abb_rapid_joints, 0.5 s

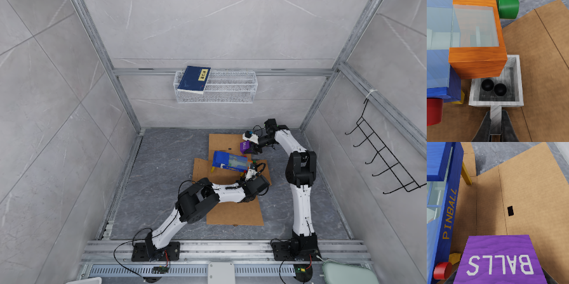R joints 5 141 124 -61 -49 -75, 505 -131 88, 8 77 -63, 100 -9 2, 58. L joints -64 131 89 -10 -34 -35, 334 -138 24, 73 -20 -66, -26 -97 0, 9. Camera -114 64 889, 64 -1 -77, 0 -100 1
T_ROB_R: MoveAbsJ [5.5,140.7,124.5,-60.5,-49.3,-74.6], vmax, fine, tool0;
T_ROB_R: g_MoveTo 57.7;
T_ROB_L: MoveAbsJ [-64.2,130.9,88.8,-10.1,-34.3,-35.3], vmax, fine, tool0;
T_ROB_L: g_MoveTo 9.3;

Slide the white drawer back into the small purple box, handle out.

T_ROB_R: g_MoveTo 47.0;
T_ROB_L: MoveAbsJ [-65.1,123.1,87.9,-23.8,-25.4,-36.1], vmax, fine, tool0;
T_ROB_L: g_MoveTo 0.0;
